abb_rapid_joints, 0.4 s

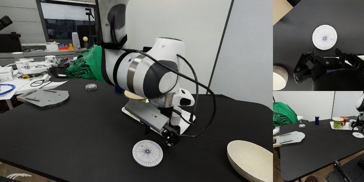R joints -37 33 2 -136 -5 169 6, 398 -269 22, -1 1 -100, 59 81 0, 88. Camera 33 -261 392, 89 17 -43, 20 -98 3
MoveAbsJ [-37.1,32.9,1.9,-136.3,-5.4,169.3,6.1], vmax, fine, tool0;
g_MoveTo 88.1;

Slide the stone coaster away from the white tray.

MoveAbsJ [-36.9,35.7,1.4,-135.3,-5.5,171.9,6.3], vmax, fine, tool0;
g_MoveTo 87.8;
